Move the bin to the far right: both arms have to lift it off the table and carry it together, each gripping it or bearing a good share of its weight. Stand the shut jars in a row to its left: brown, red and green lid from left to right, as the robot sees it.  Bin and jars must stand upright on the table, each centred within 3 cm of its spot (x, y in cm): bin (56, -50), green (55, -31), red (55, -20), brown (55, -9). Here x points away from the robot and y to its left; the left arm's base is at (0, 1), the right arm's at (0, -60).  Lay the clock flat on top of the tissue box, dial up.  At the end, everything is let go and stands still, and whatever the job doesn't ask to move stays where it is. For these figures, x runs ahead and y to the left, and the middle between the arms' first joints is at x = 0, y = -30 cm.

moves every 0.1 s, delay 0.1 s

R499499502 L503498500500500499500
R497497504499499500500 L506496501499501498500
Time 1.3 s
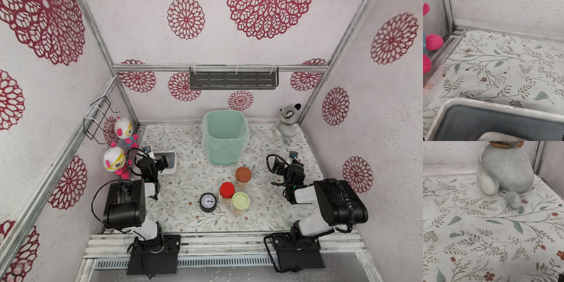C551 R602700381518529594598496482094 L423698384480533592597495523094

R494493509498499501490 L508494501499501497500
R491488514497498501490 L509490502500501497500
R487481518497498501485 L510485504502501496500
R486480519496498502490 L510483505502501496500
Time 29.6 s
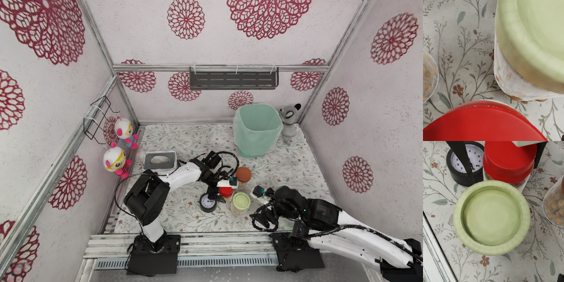C551 R547685313442574534550500587093 L521704335563576482474498403093

L500508502
L499507500
L499507499
L498508499498501499460
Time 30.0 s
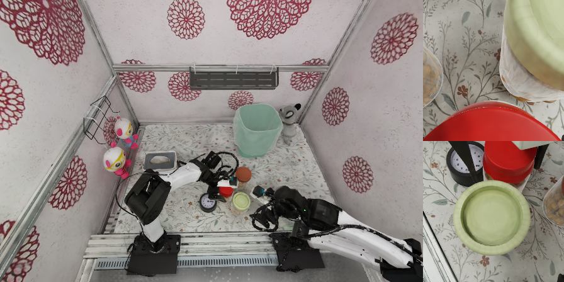C551 R547685313442574534550500587093 L521705336564575483474500403093

L498508499498501499460
L498507498498501499460
L499507497498501500460
L499506497499501501460
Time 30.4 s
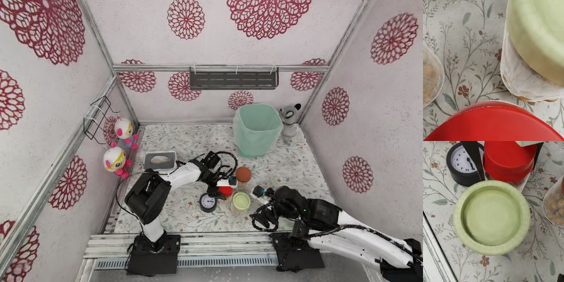C551 R547685313442574534550500587093 L521705336565574483475500403074

L499502497
L499498497
L499488497
L499479497
L499471497
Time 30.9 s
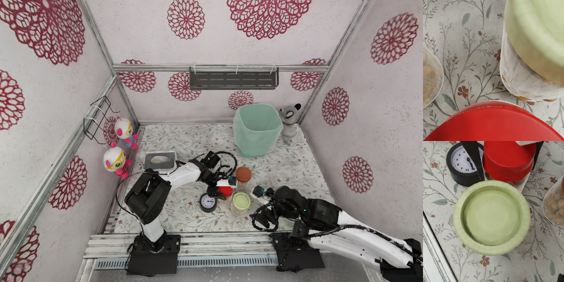C551 R547685313442574534550500587093 L520705336565574482474499403074

L501463500
L503462502502500498490
L504464502503500497490
L503470501503500496490
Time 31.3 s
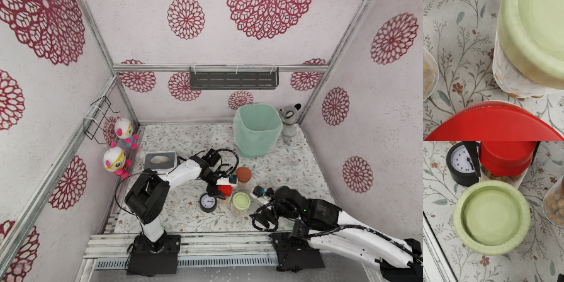C551 R547685313442574534550500587093 L520702335562576479474495404074

L503472502504500496490
L504472503505500495490
L504472503505500495490
L505472503505500495490
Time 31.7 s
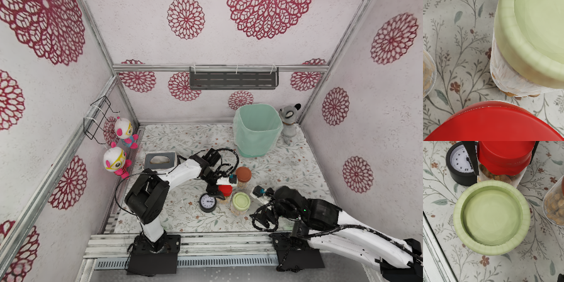C551 R547685313442574534550500587093 L519702335561576478474493404074

L505472503505500495490
L505475503504500495490
L504484502503500497490
L502494500
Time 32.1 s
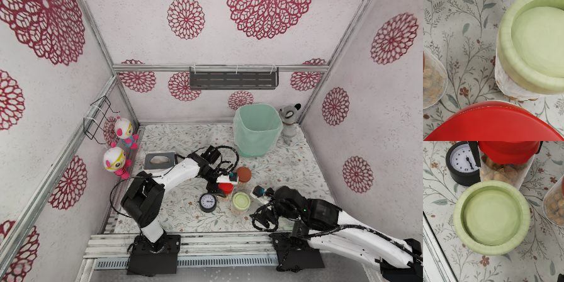C551 R547685313442574534550500587093 L520695336564575482474499404074

hold
L501502499
hold
hold
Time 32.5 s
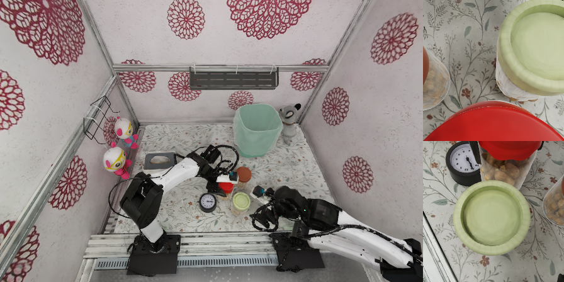C551 R547685313442574534550500587093 L520694336564575482474499404074

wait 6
L498501510500497499490
L495501519500493500490
L491502531500489500490
L488502542500485500490
L489502538500486500490
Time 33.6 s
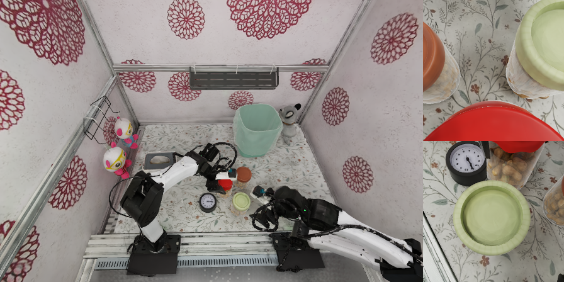C551 R547685313442574534550500587093 L519694341565574486480499402074

L489502540500486500490
L488502541500485501490
L486502544501483501490
L485502547501482502490
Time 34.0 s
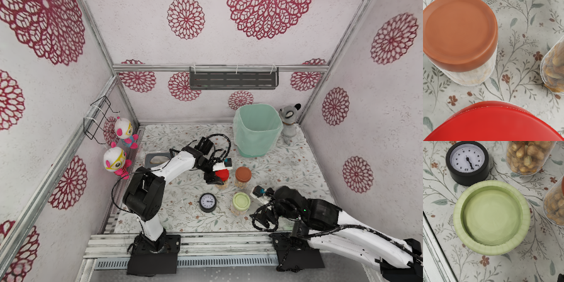C551 R547685313442574534550500587093 L515694353568573495495498400074

L484503548501481502490
L486503547501482502490
L484503548501481502490
L483503549501481502490
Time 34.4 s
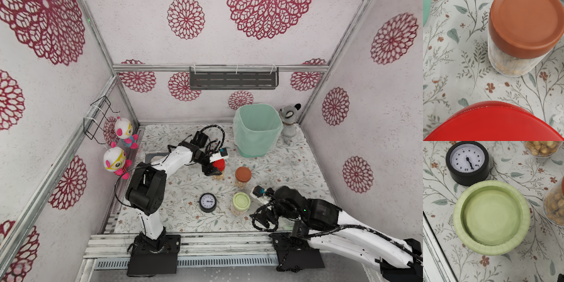C551 R547685313442574534550500587093 L511695366568574506512497401074

L484502548502481502490
L483502549502480502490
L483502550502480502490
L483502549502481502490
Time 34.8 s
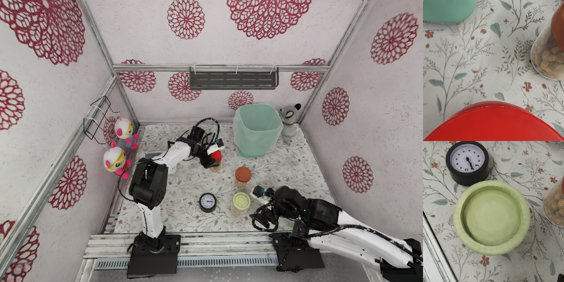C551 R547685313442574534550500587093 L507695378565574517529496404074

L482502551502480502490
L481502551502479502490
L482501549502480502490
L481501551503480502490
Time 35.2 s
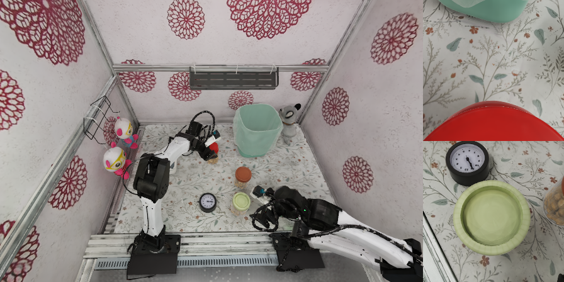C551 R547685313442574534550500587093 L504696392561574527545496411074

L480501552503479502490
L479501551503480502490
L478501551503479502490
L478501552503479503490
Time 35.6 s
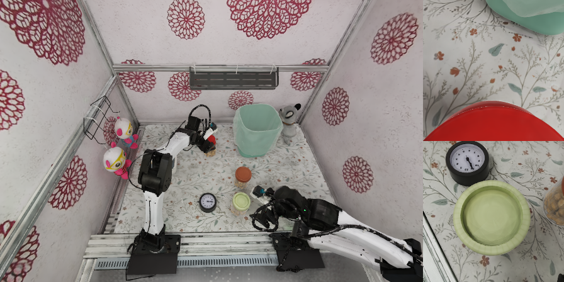C551 R547685313442574534550500587093 L500696405556575537559495420074

L480501546503481503490
L480510541502483503490
L480518536501483503490
L482525528501487503490
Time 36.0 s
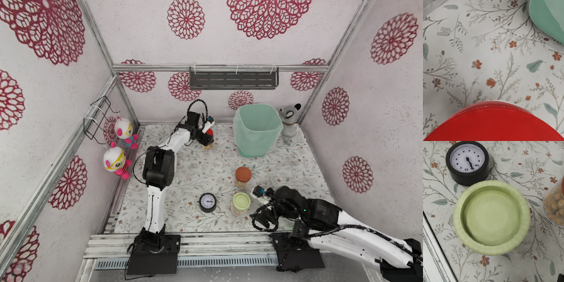C551 R547685313442574534550500587093 L496697417549574545571496429074

L485527521502490503490
L489521515504493503490
L490516512505495502490
L491512511504496502490
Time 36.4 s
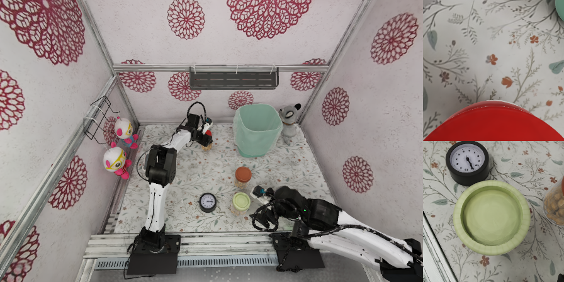C551 R547685313442574534550500587093 L495704420546576547575495434074

L491510509504496503490
L491508509503496503490
L491508508503496503490
L490508507502496503520
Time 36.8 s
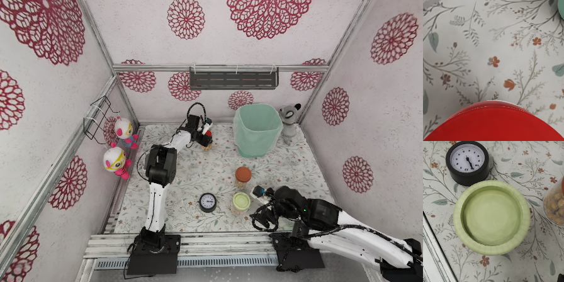C551 R547685313442574534550500587093 L495705421546575548575496434074

L490508507502496503520
L491508506501497503519
L492511501499497503500
L494512498497498503500
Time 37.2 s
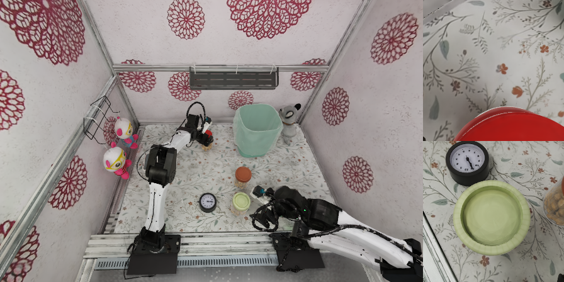C551 R547685313442574534550500587093 L494704423545573552576499435093

L495512497497499502500
L493503493497499502500
L490493488
L485478481
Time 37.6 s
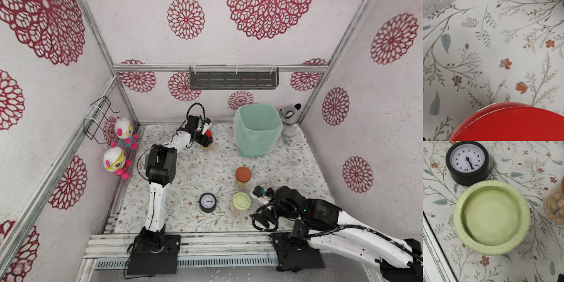C551 R547685313442574534550500587093 L493707423543574551577499437093

L481459476
L484441469503503499500
L490430466505505498500
L506444460505509498500
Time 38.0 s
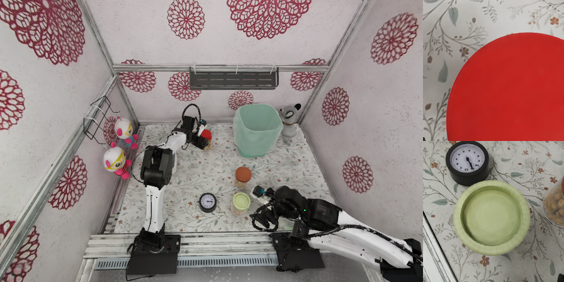C551 R547685313442574534550500587093 L486702416540577550579498439093

L521464455503513498500
L530481451500515498500
L528487463500513498500
L532483464501514498500
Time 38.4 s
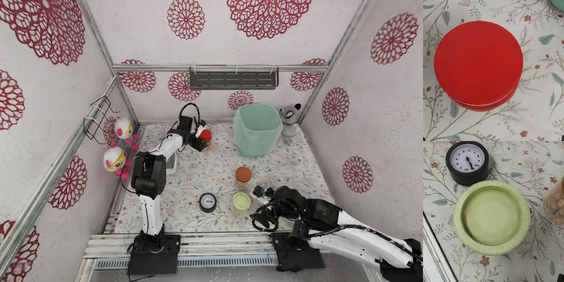C551 R547685313442574534550500587093 L487695405542577548576499435093

L532479463503514497500
L535478457504515497500
L532476465504514496500
L533475467505514495500
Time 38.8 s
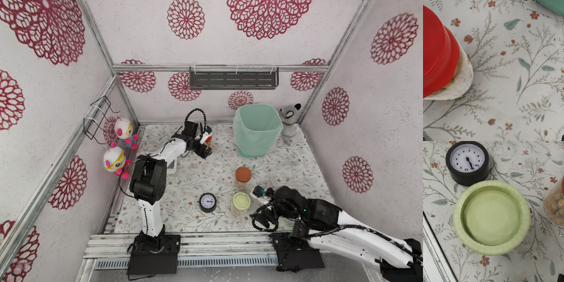C551 R547685313442574534550500587093 L494696395546579542569498428093

L532477466505514495500
L534480458504515496500
L531478465504514496500
L533477466504514495500
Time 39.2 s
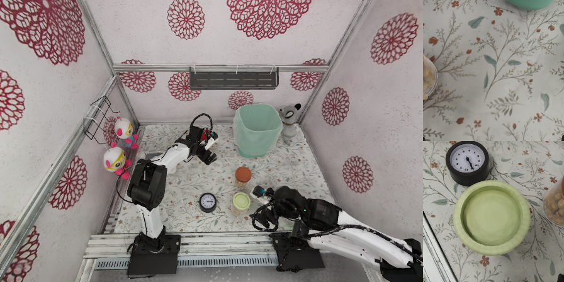C551 R547685313442574534550500587093 L501696386550578537562498421093

L532479464504514495500
L534481458503515496500
L530480464503513496500
L530479465504513495500
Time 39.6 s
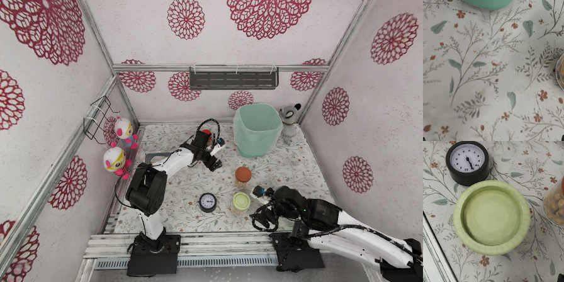C551 R547685313442574534550500587093 L509696376553578532553498416093

L529481462503513495500
L530482459503514495500
L528481465503513495500
L524480470503511495500
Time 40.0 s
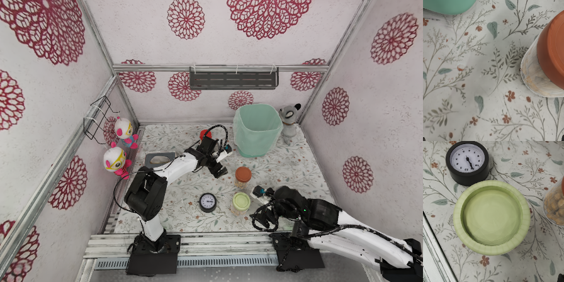C551 R547685313442574534550500587093 L516696367556578527545499411093

L521480474503510495500
L519481474502509495500
L519481475502509495500
L516481478502508495500
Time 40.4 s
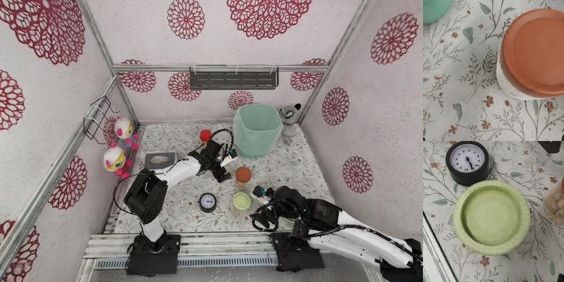C551 R547685313442574534550500587093 L521696361558578524539499408093

L512482483502506495500
L511482484502506495500
L511481484502506495500
L512481483502506495500
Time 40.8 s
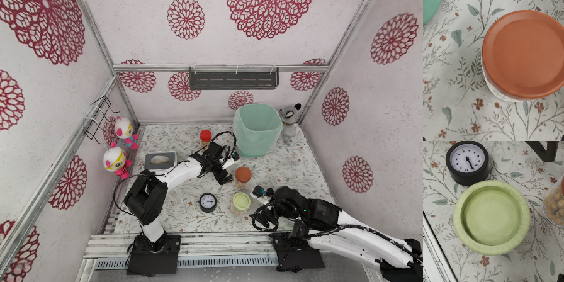C551 R547685313442574534550500587093 L523696358559578522536499407093

L513481482502506495500
L512482483502506495500
L510482486502505495500
L508482488501504495500
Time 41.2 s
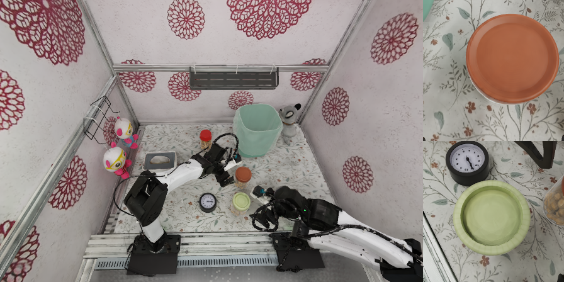C551 R547685313442574534550500587093 L525696356560577521534499406093

L507481490501504495500
L507481490501504495500
L507481490501504495500
L507481490501504495500
L506483491501503496500
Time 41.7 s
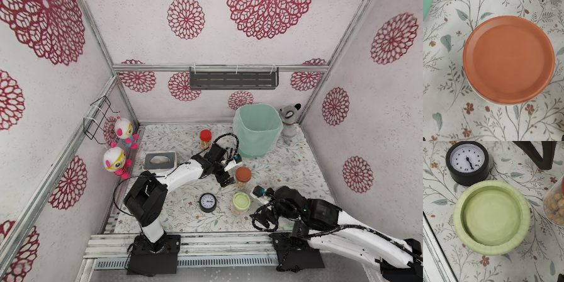C551 R547685313442574534550500587093 L526695355561577521533499406093

L504489493500503497500
L502496496
hold
hold
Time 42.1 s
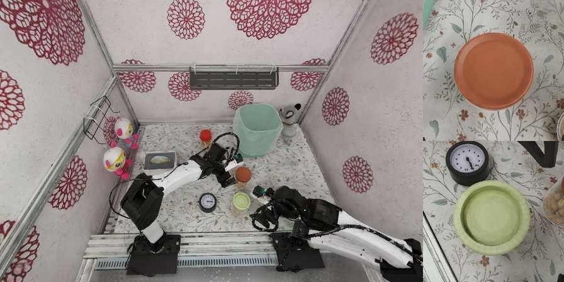C551 R547685313442574534550500587093 L527691353564574519530499405093

hold
hold
hold
hold
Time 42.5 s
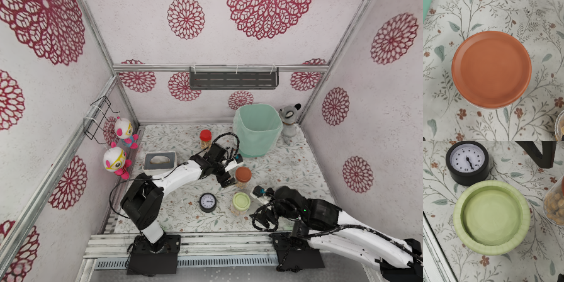C551 R547685313442574534550500587093 L527691353564574519530498405093

R497504501 L506504504
R495508503 L511509505
R490517506 L521520509
R485525510 L529531511501499501500
R485521509 L524528511
R482518511 L523525512502497500500
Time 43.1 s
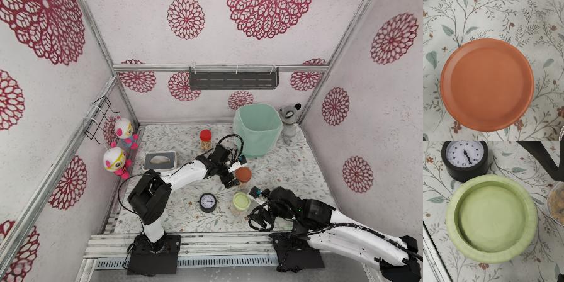C551 R546691314444576532550500587093 L532697353564575516528497404093

R478516513502500503500 L523521515503497499500
R475520515502500503500 L526524517503497499500
R474522515501500503500 L526529515503497500500
R475517514502499504500 L520525513502497500500
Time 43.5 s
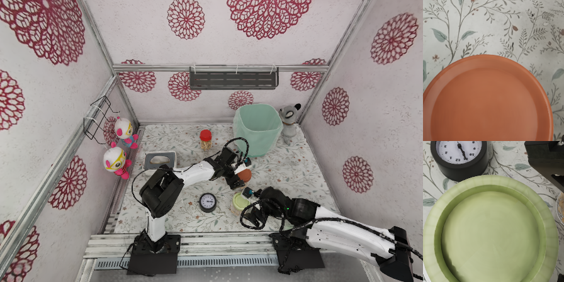C551 R541699317446578532550500586093 L539704356564575517528498404093

R476511513503499505500 L516519510502497500500
R481505511503500506500 L510512508502498500500
R485502508503500505500 L506507507502498500500
R490500505502500504500 L503506507502498500500
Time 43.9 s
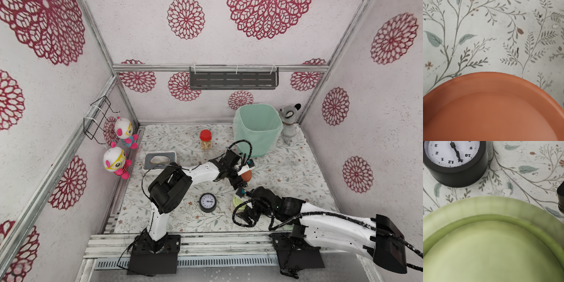C551 R536705320445578532550500586093 L543708357564575517528498404093

R494500503 L502506506
R497500501 L502507505501498501460
R498502500 L501508505501498501460
R499503500 L501508504501498501460
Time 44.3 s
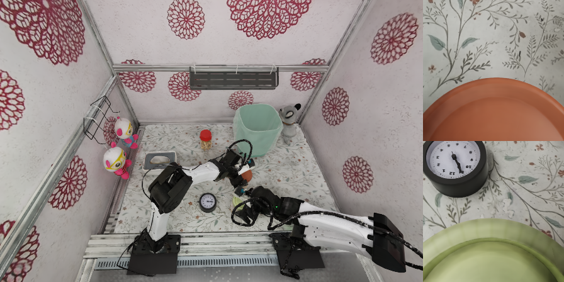C551 R534704321443576533550500587093 L544708358564574518529499404084

R499503500 L500507503501498501460
R500502500 L500507502501499501460
R500501500500500500460 L499507501
R500500500500500500460 L499507500
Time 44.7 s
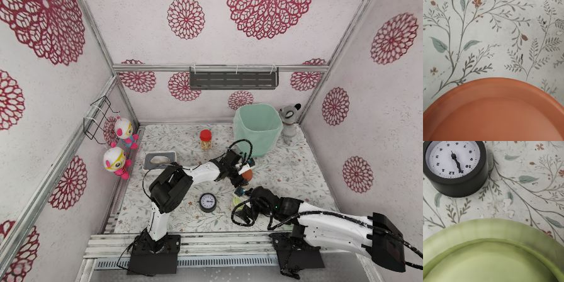C551 R534705321443575533550500587086 L545708359565574519530499405085

R500501500500500500460 L498507500
R500501500500500500460 L497507499
R500501500500500500460 L496507498
L496503498
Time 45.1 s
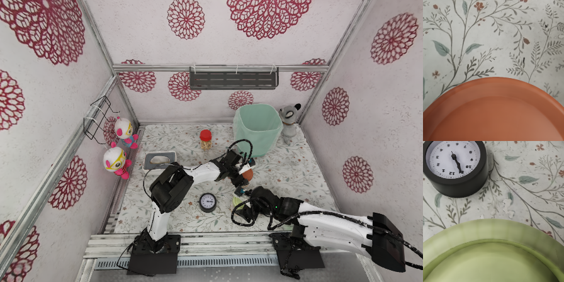C551 R534705321443575533550500587079 L545708359565573520530500405085

L496498498
R500497500 L496488498
R500493499 L496479498
R500483500 L496471497
R500473500 L497464498
R500469500 L499463498
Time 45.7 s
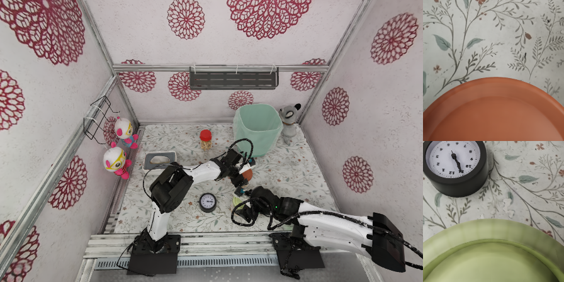C551 R534705321444576532550500587079 L544707359562576520531499405084

R497467501 L501463499501501497490
R493464504503500505490 L503462499502501495490
R490462506504500507490 L504461500503502494490
R488461507505500509490 L505461501504502493490
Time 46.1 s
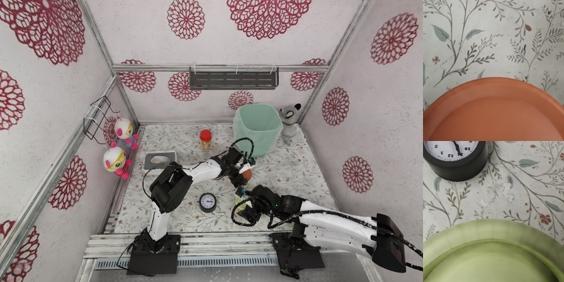C551 R537704319450581529550500586079 L543707358558579518532498405084

R487461507506500509490 L505461501504502493490
R487460507506499509490 L505461501504502493490
R487462507506500509490 L505461501504502493490
R487464507506499510490 L505461501504501493490
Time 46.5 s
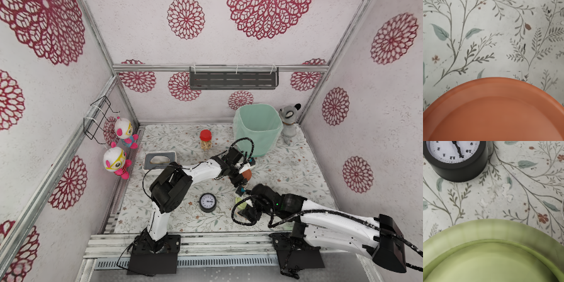C551 R537701319450582529550500586079 L542707358558580518532498405084

R487467507506499510490 L506462502504501492490
R487469507506499510490 L509463503505501491490
R487469507506500510490 L510468505505501491490
R487469508506500510490 L509479503503501493490
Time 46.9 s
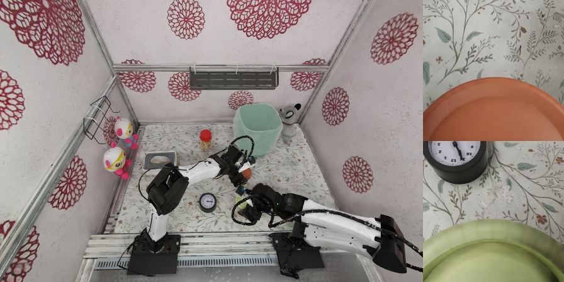C551 R537700319450581529550500586079 L542701358559578518531499405084

R488471507505500509490 L507492502501501496490
R490479506504500506490 L504500501
R494490504502500504490 L503503501
R497498502 L502503502
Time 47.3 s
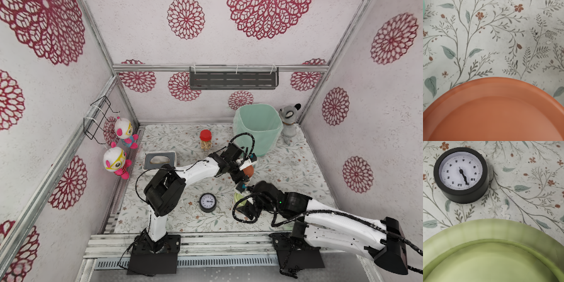C551 R534693321444576532550500586079 L544697358563575519530499405084

L502503501
L501503501
L501504501
L500504501
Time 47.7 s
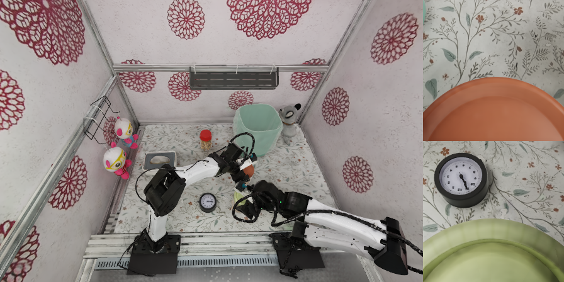C551 R534692321443575533550500586079 L544696358563575520530500405084

R501502499 L500504501
R501503499 L500505500
R501503499 L500506500
R501503499 L500505500
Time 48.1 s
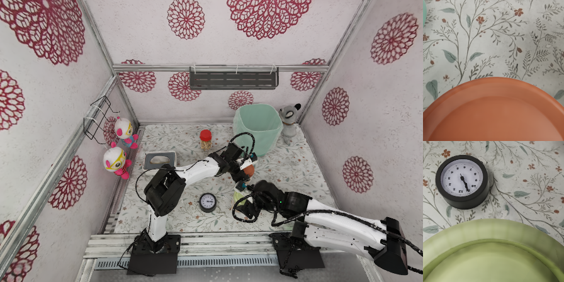C551 R534692321443575533550500586079 L544696358564575520530500405084

R501503499 L499504500
R501503499
R501503499
R501502499
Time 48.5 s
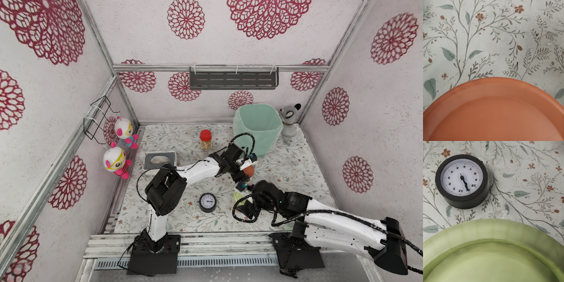C551 R534692321443575533550500586079 L544697358563575519530499405084

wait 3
L493500501500498500490
L486500503500496500490
L472501506500492500490
L458500509500488500490
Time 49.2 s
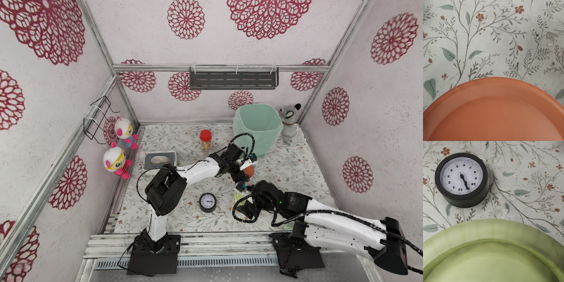C551 R534693321443575533550500586079 L544698358563575519531499405084

L452494512501486500490
L452487516503485499490
L455485517504484498490
L453489516504484499490
